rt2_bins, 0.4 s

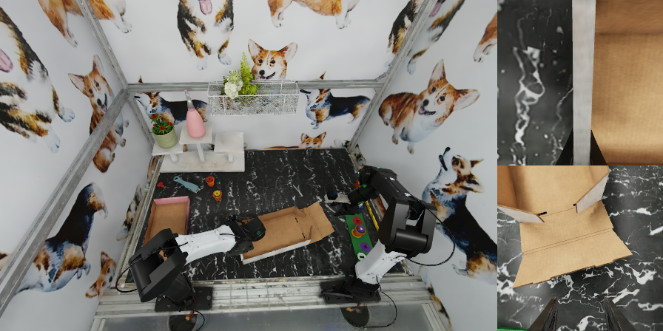R 287 -306 108, 0 51 -86, 100 -2 -1, 43. L 172 105 36, 23 1 -97, 23 -97 4, 8. Camera -121 78 895, 65 -3 -76, -4 -100 0

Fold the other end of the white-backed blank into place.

0 129 133 97 127 128 130 134 128 128 128 128 128 128 255
